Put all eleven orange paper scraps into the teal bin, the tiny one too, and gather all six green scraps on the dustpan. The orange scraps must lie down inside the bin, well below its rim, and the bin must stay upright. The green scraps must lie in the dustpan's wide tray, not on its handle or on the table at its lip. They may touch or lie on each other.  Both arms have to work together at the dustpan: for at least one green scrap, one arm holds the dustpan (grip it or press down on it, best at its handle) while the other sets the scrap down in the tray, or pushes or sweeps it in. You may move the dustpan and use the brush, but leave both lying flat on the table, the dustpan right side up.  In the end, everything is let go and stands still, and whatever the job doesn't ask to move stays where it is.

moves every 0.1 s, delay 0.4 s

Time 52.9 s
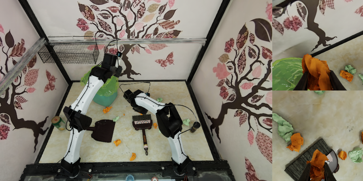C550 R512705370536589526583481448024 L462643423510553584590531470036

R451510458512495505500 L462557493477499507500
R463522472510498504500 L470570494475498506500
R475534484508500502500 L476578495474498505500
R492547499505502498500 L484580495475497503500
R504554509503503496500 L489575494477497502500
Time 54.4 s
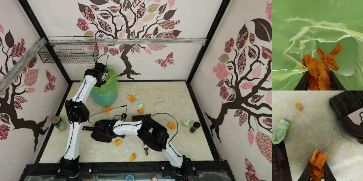C550 R473721345515586549593505464024 L426692421483589542588533466036

R513507498500501493510 L500525486490497496500
R509498497499501495500 L500522486490498497500
R503481494500500497500 L498520486491498498522
R498468491 L498519487491498499522
R501459487 L497517488492498499515
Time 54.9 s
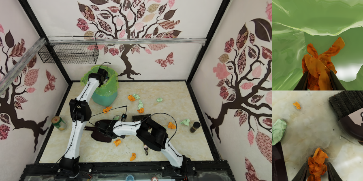C550 R474724346517585549593502464037 L426708419484594529591525467036

R506455483 L497515489493498499500
R519456476 L498512490494498499500
R528457473 L498509492495499500500
R529467477 L500507494496499500500
R523475482 L500505497
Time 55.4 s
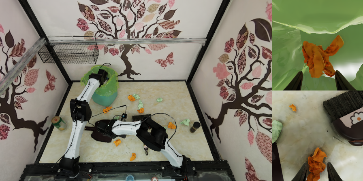C550 R476720344522585548593497464037 L426710418486596526592523467057

R512483489
R506488492 L501493503
R502489495 L501492503
R501489495 L501494502
R501489495 L500497501
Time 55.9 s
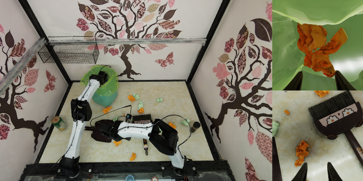C550 R484710337521585549593497464037 L426715415485597519592520467057

R501489495 L500497501
R500490496 L500497501
R500493498 L500497501
R501497499 L500497501
L500498501
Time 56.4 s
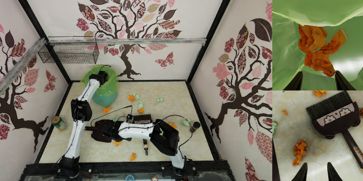C550 R485709336522585549593497464037 L426713415486597520592520467057

L500498501
L500498501
L500498501
L500498501
R501500507499500500533 L500490503503501501500
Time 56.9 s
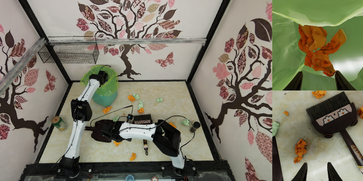C550 R486707336521585549593499463037 L426713415486597520592520467057

R504501513499500500533 L499483505505501502500
R510503532499499499519 L499467507509502503500
R516505548498497499500 L498451510513504504500
R522507566498495500500 L500438512517505504500
R523508574498492500500 L501432514519507503500
R519507577500489502500 L502435513518507503500
R515508577500486503500 L504440513517508503500
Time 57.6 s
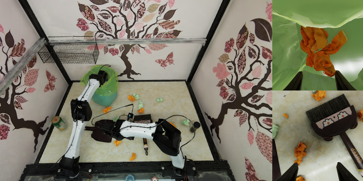C550 R487707340522585549593498463070 L425711416485596522592522468057

R511510576501483503500 L506443511517508502500
R509513576502482502500 L507440510518508502500
R504515569502482502500 L508432507519507500500
R499512563504482503500 L510429506520506499500
R493508549504484504500 L510429500520503494500
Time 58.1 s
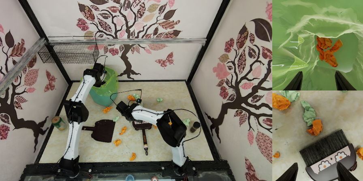C550 R502708368523584549593496464070 L425690420485590541590529468057

R489505538504487505500 L512427495520500490500
R486504527503490505500 L516428479518497485505
R485504519502493505500 L520431467516493481505
R487505515502495505500 L526446452510493481500
R488505514501496505500 L530456445508493481500
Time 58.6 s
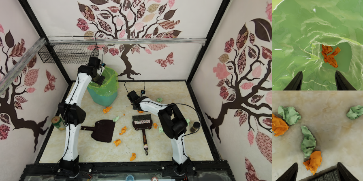C550 R510711388518583553597494477070 L427670420489581557589533469057

R489505514501497505500 L530476440503496486500
R489506513501497505500 L529491437500498491500
R492505511501498504500 L528510438496502498500
R495502507501498503500 L528525438493505502500
R496499505 L525540442490508505500
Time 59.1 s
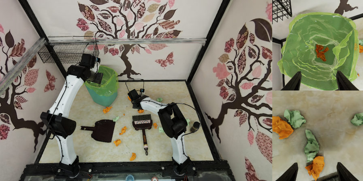C550 R509711391515582555598495482070 L433649401498576565596521479062

R498498503 L524549445488510506500
R499499501 L523554449487512506500
L524556451487513505500
R501501499 L525557452488514503500
R501501499 L528557451488515501500
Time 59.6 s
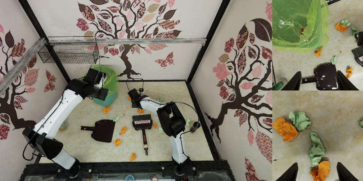C550 R507712394510582556599499484070 L445658372503583555593517469062

R501501499 L529557451488515500500
R501501499 L531557451487516499500
L531558452487516498500
L530558451487516497500
L527551457489514497500
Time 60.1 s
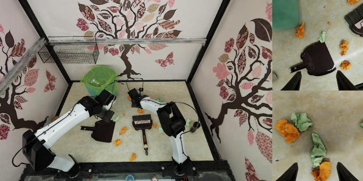C550 R506712394509582556599499485070 L452682349503594535583517447062

L525544462490512496500
L521532475493508497500
L516526482494506498500
L510516490496503499500
L506511494497502499500
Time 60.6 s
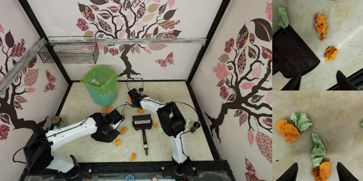C550 R506712394509582556599499485070 L460705328507598517570508429062

L503508496
L501508496497501501500
L500508495497501502500
L499509495497501502500
L499508496497501502500
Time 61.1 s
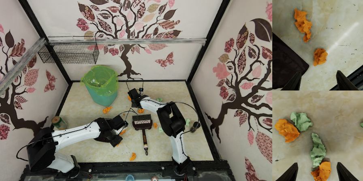C550 R506712394509582556599499485070 L465710324511598513565503424062

L499505497
L500502498
hold
hold
hold
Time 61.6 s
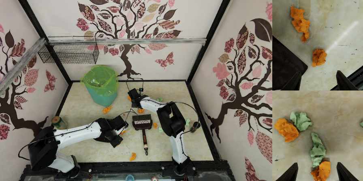C550 R506712394510582556599499485070 L465712323510599511565502424062

hold
R502505503500501500496 L501506501
R502511507 L502512501
R503522512 L503523502500500499500
R503529517 L503531503
R502527518503501501500 L505530504
R499522517503500502500 L507525506502499497500
R497512514504499502500 L508515507503499497500
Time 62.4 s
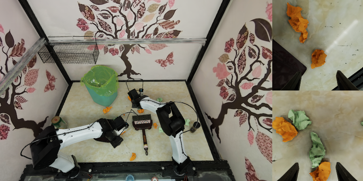C550 R507715394511583555599498484067 L465715323510599510565501424062

R497506512504499502500 L508509507503500497500
R498502509503499502500 L506505506502500497500
R499502506 L504503504
R500501504501499501488 L501502502501499499486
R500501503501499501488 L500501502501499500486
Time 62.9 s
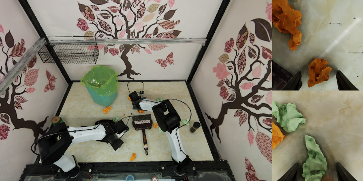C550 R508726398512583554598497483067 L465725323509599509565501424062

R500502503501499501493 L500501501501499500492
R500502502
hold
R499502499
R499502498499500500460 L499500501500500500460
